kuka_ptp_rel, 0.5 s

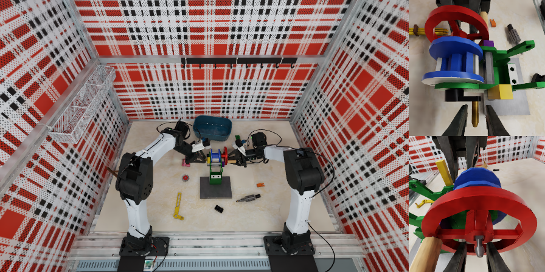R joints 10 117 70 -14 -73 -52, 374 -70 107, -6 97 -25, 99 2 -15, 22. L joints -19 112 88 -51 45 62, 353 54 141, -5 -73 -68, -100 -2 9, 22. Camera -125 52 895, 64 0 -77, -1 -100 0

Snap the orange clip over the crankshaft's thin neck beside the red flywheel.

R: PTP_REL {A1 -6.83, A2 -4.52, A3 11.56, A4 -43.02, A5 16.38, A6 -29.90}
R: GRIP(28.9)
L: PTP_REL {A1 8.28, A2 -12.53, A3 -9.33, A4 2.83, A5 -5.10, A6 -12.05}
L: GRIP(22.3)
